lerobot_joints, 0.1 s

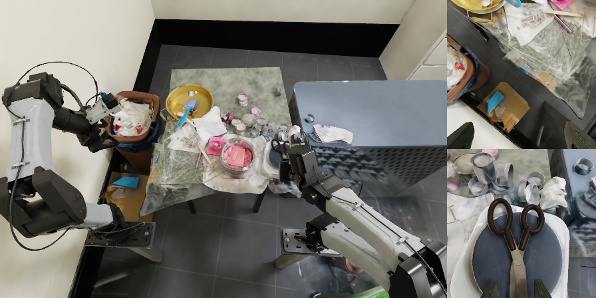R joints 29 46 19 -19 17 17, 240 -231 81, 73 8 -68, 9 -100 -1, 33. L joints 24 76 76 -83 28 73, 240 328 214, 30 -39 -87, -78 -63 1, 84. Camera -166 -30 821, 52 2 -86, 4 -100 0
{"right_j1.pos": 29.0, "right_j2.pos": 45.9, "right_j3.pos": 19.3, "right_j4.pos": -18.5, "right_j5.pos": 16.7, "right_j6.pos": 17.2, "right_grip.pos": 36, "left_j1.pos": 23.8, "left_j2.pos": 75.7, "left_j3.pos": 76.4, "left_j4.pos": -83.3, "left_j5.pos": 28.4, "left_j6.pos": 73.1, "left_grip.pos": 91}

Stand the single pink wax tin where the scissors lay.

{"right_j1.pos": 26.0, "right_j2.pos": 61.3, "right_j3.pos": 36.0, "right_j4.pos": -23.7, "right_j5.pos": 13.3, "right_j6.pos": 17.7, "right_grip.pos": 65, "left_j1.pos": 23.8, "left_j2.pos": 75.7, "left_j3.pos": 76.4, "left_j4.pos": -83.3, "left_j5.pos": 28.4, "left_j6.pos": 73.1, "left_grip.pos": 91}
